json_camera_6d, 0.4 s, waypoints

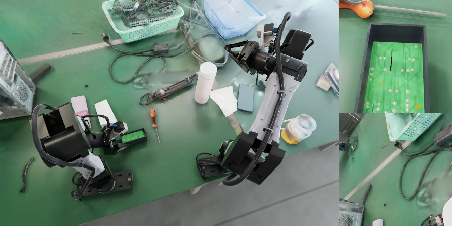R 198 -199 706, -66 -46 60, 54 27 80, 42. L -177 106 888, 77 4 64, 34 82 -46, 57. Camera 865, 2 -48 -88
{"right": {"position": [0.198, -0.199, 0.706], "rotation": [0.525, -0.848, -0.073, 0.542, 0.267, 0.796], "gripper": 0.042}, "left": {"position": [-0.177, 0.106, 0.888], "rotation": [0.541, -0.575, -0.614, 0.341, 0.817, -0.465], "gripper": 0.057}}

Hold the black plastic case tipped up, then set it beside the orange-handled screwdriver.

{"right": {"position": [0.198, -0.199, 0.706], "rotation": [0.525, -0.848, -0.074, 0.543, 0.266, 0.797], "gripper": 0.041}, "left": {"position": [-0.179, 0.109, 0.889], "rotation": [0.562, -0.551, -0.617, 0.326, 0.833, -0.448], "gripper": 0.053}}
